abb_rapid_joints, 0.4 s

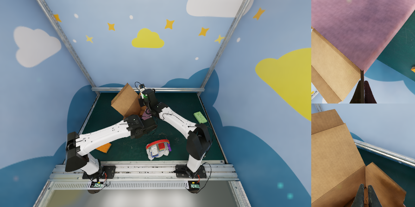R joints 41 105 90 -9 10 4, 444 35 273, 80 45 -39, 49 -87 0, 5. L joints -62 100 91 -84 -55 32, 269 102 227, 71 42 -57, -70 26 -67, 3. Camera -52 -56 800, 63 -2 -78, -1 -100 2
T_ROB_R: MoveAbsJ [41.4,104.6,90.3,-9.1,10.0,4.4], vmax, fine, tool0;
T_ROB_R: g_MoveTo 5.2;
T_ROB_L: MoveAbsJ [-61.8,99.8,91.2,-84.1,-55.0,32.3], vmax, fine, tool0;
T_ROB_L: g_MoveTo 2.6;

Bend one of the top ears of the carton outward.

T_ROB_R: MoveAbsJ [36.8,107.7,91.9,-7.0,9.8,4.4], vmax, fine, tool0;
T_ROB_R: g_MoveTo 5.8;
T_ROB_L: g_MoveTo 0.0;
